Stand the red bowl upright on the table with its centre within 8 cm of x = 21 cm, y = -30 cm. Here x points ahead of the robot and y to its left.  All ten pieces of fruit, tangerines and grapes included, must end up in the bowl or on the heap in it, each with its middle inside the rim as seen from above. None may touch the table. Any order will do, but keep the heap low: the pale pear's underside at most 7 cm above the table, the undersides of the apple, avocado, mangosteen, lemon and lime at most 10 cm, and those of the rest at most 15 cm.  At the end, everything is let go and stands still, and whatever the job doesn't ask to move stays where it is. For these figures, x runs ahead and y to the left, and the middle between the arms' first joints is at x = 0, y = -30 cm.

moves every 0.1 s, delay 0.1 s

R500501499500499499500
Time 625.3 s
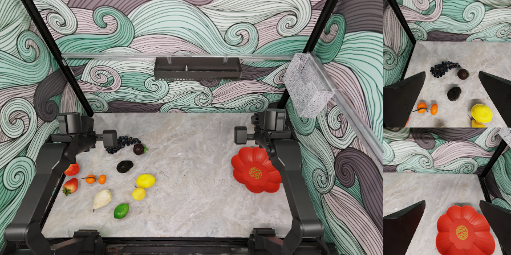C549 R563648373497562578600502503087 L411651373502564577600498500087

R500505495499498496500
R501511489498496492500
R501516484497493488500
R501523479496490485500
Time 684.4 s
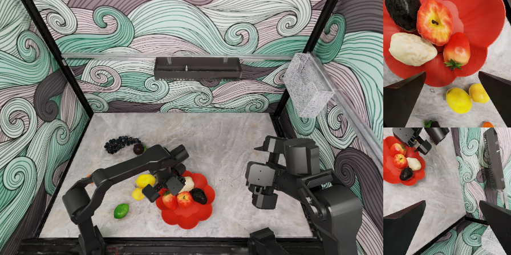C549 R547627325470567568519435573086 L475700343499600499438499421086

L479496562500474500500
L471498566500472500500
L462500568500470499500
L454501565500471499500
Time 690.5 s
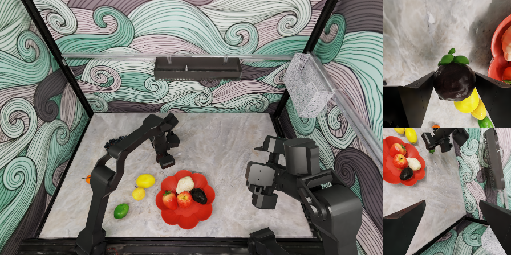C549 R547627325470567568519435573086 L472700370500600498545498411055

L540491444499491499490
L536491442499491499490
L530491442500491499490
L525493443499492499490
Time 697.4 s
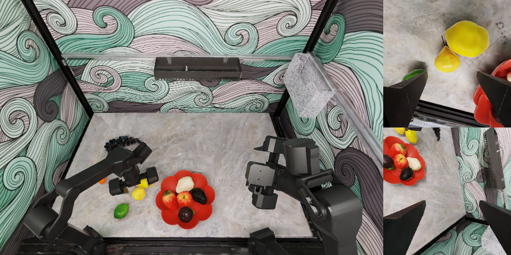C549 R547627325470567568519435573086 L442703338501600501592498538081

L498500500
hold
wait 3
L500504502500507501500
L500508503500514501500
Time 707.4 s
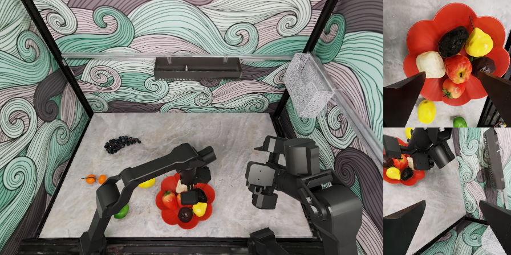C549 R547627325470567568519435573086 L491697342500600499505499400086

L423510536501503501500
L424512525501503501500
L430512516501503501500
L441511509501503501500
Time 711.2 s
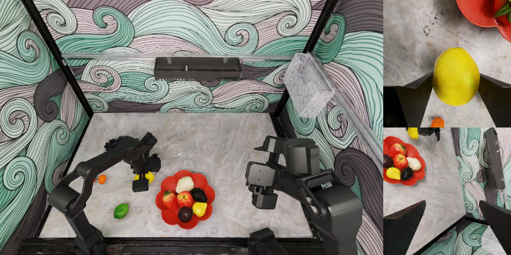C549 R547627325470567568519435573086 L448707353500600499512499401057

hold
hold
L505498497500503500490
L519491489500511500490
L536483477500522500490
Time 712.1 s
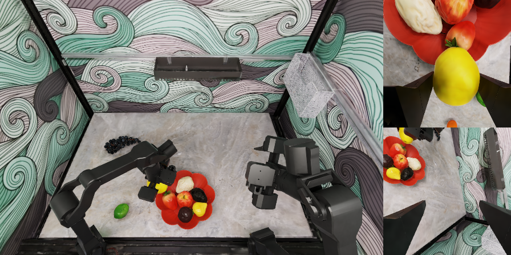C549 R547627325470567568519435573086 L473693331499600499454499411057

L531473444500534500490
L521479454500527500490
L512486471500517500490
L504494488500507500490
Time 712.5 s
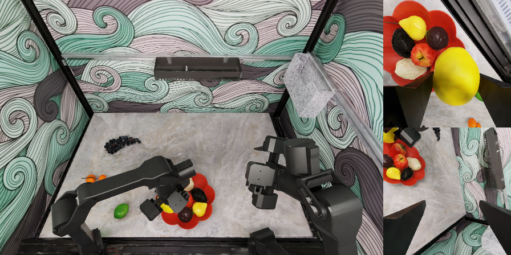C549 R547627325470567568519435573086 L480686316499600499428499431057

L501499498
hold
hold
hold
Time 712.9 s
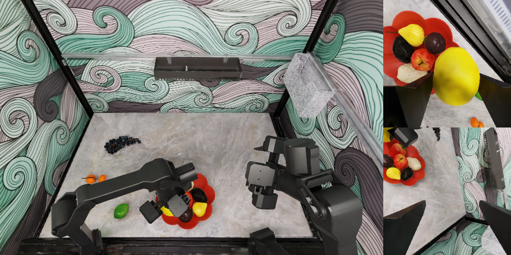C549 R547627325470567568519435573086 L481686316499600499427499431057

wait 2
L500506500
L500512501
L500515501
L500514501
L500514500
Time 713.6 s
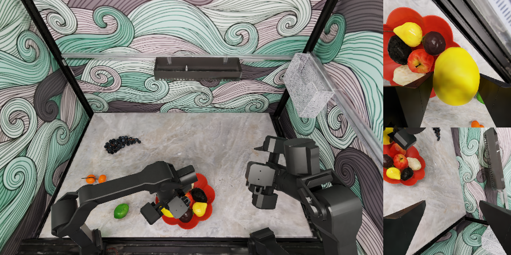C549 R547627325470567568519435573086 L480691316499600499428499431057

L500515500
L500514501
L500514501
L500515501
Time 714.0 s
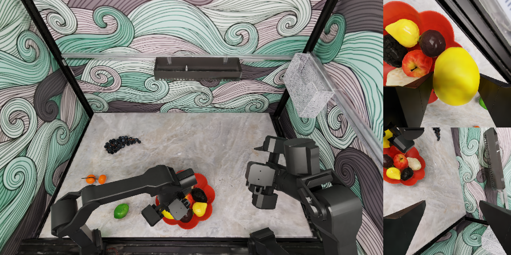C549 R547627325470567568519435573086 L480697316499600499428499431057

L500515500
L500515501
L500515500
L501514500
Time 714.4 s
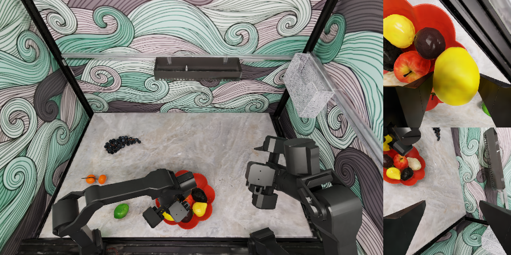C549 R547627325470567568519435573086 L480703316499600499428499431057

L501512501
L500509500
L500504500500500500519
L500501500500500500519
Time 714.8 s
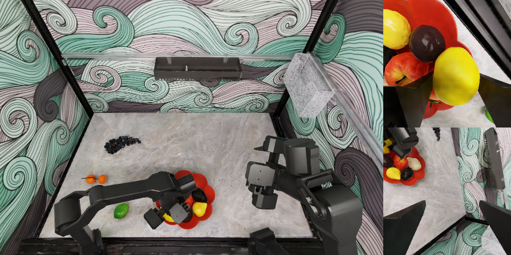C549 R547627325470567568519435573086 L480706316499600499428499431057

L500500501500500500518
hold
hold
hold
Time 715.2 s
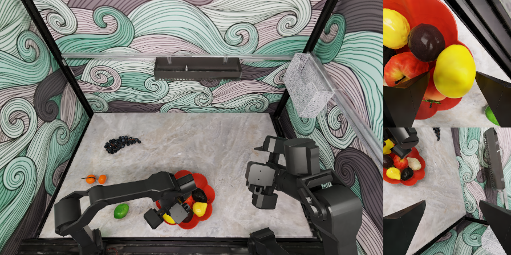C549 R547627325470567568519435573086 L480706317499600499428499431074

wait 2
L500494499
L500488499
L500485500
L499485500
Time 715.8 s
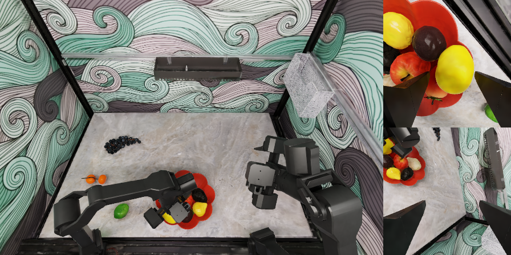C549 R547627325470567568519435573086 L480703316499600499428499431074

L499486500
L500486500
L499486500
L499491500
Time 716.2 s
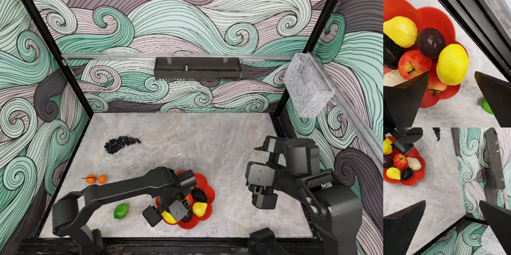C549 R547627325470567568519435573086 L480697316499600499428499431074

L500497500
hold
hold
L497500502500497500500
L489501507500490501500
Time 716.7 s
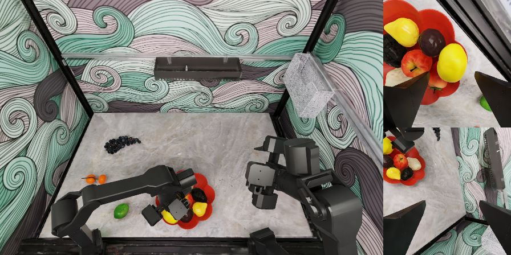C549 R547627325470567568519435573086 L479696317499600499429499429074

L478502512499481501500
L467503516499472501500
L458505517499465501500
L451507516499460502500
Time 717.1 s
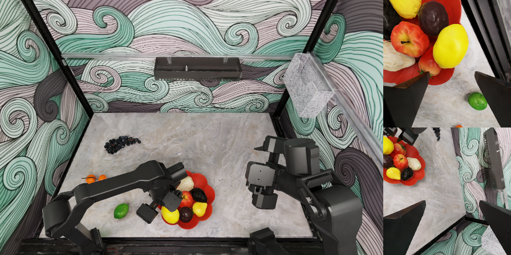C549 R547627325470567568519435573086 L468697322498600498457497410074

L447509513498456502500
L445509508498454502500
L446510503498453502500
L449511498498454502500
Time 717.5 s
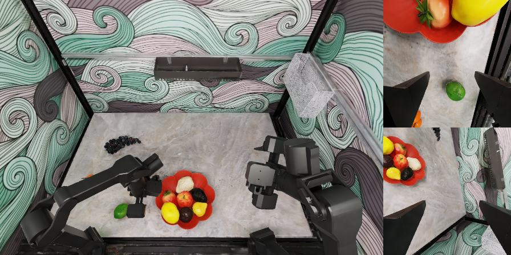C549 R547627325470567568519435573086 L444701326496600494527495404074

L455512493498457502500
L461511491499462502500
L470510490499469501500
L477507492499476501500
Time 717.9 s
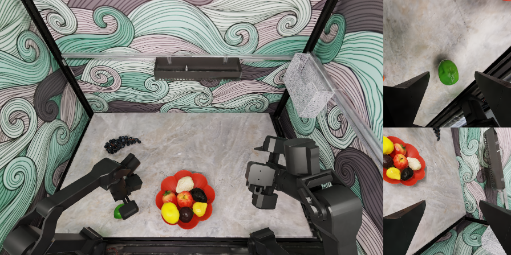C549 R547627325470567568519435573086 L430705323497600491567495426074

L487505494500485501500
L495502498500494500500
hold
hold
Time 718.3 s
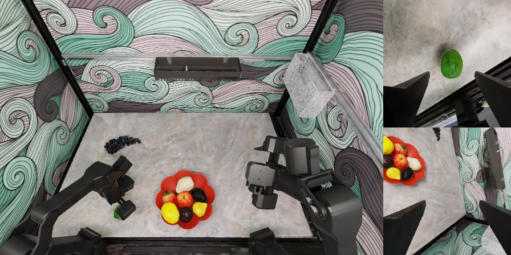C549 R547627325470567568519435573086 L427706321497599490576496435074

hold
hold
L500506499
L501512499500499500500
L501515498500498500500
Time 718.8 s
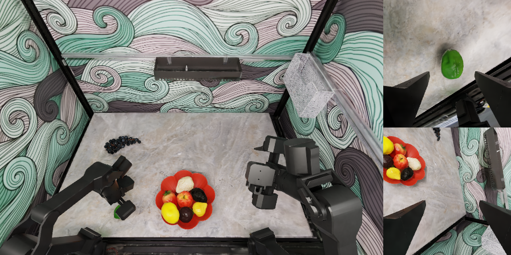C549 R547627325470567568519435573086 L427709321497599490576496435074

L500515498
L500510499
L500511499500498500500
L500512499
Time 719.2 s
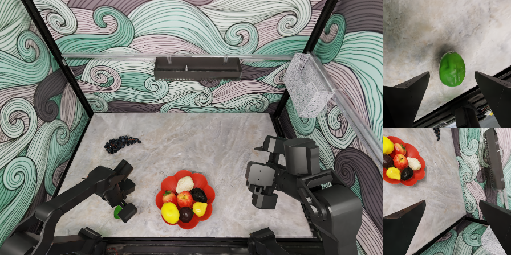C549 R547627325470567568519435573086 L427713320497599490577496436074

L500514498500498501500
L500512499
L499511498499499500500
L500507499
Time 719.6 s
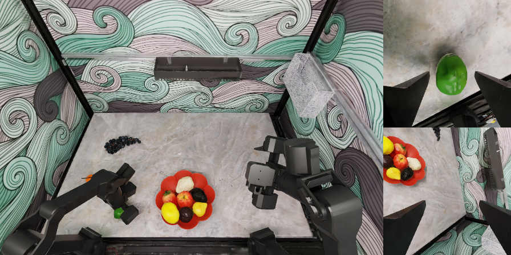C549 R547627325470567568519435573086 L427718320497599490579496438074

L500503499500500500460
L500500500500500500460
L500500501500500500460
L500500500500500500462
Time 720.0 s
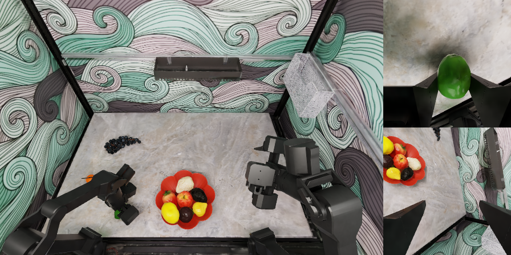C549 R547627325470567568519435573086 L427718320497599490579496438036

L500500499500500500465
L500500500500500500465
L500500500500500500465
L500494500
L500488500
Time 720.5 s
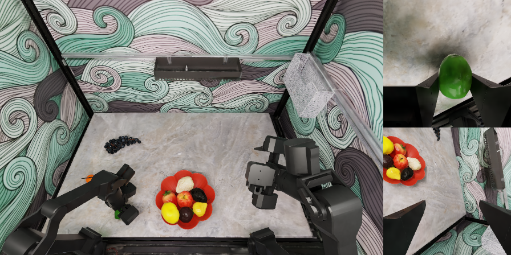C549 R547627325470567568519435573086 L427718320497600491578496438036

L500485501
L499485500
L500485499
L500485500
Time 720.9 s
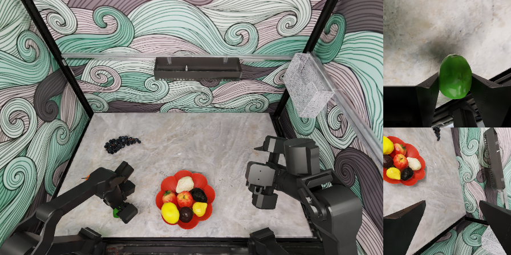C549 R547627325470567568519435573086 L427712320497599490579496438036

L500491500
L500497500
hold
hold
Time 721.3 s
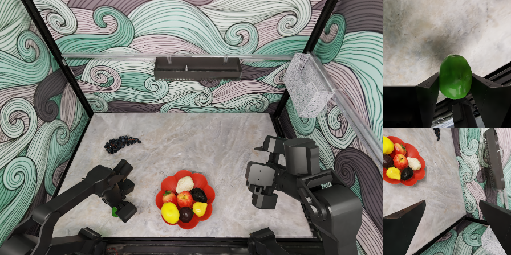C549 R547627325470567568519435573086 L427710319497599490578496438036

hold
L502498503
L509494510501499500490
L520489520
L530486528502498499490
L540485533503497499490
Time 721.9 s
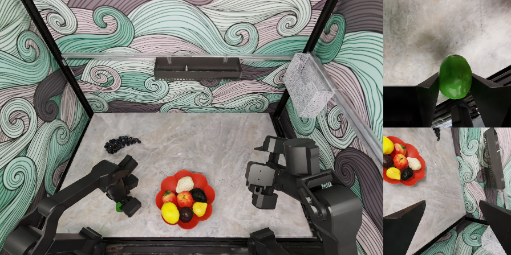C549 R547627325470567568519435573086 L434706327497600492579497439036

L548485534504497499490
L555487534503497498490
L559491530503497498490
L559495524503497498490
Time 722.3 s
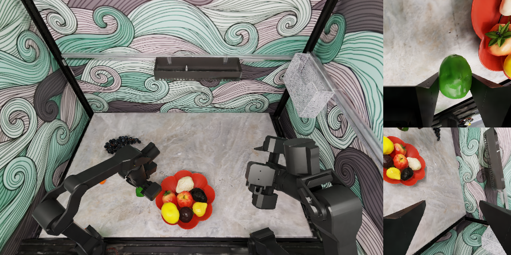C549 R547627325470567568519435573086 L458702341499600497582499442036

L557498518502498498490
L550500513501498498490
L538501508501498498490
L523501503
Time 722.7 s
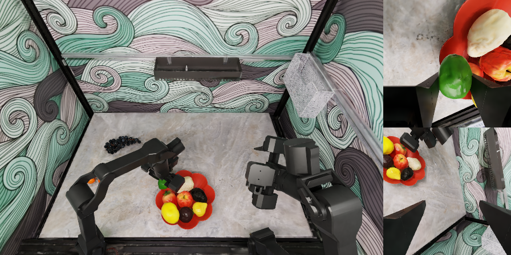C549 R547627325470567568519435573086 L476702346501600499583499445036

L509501501
hold
hold
hold
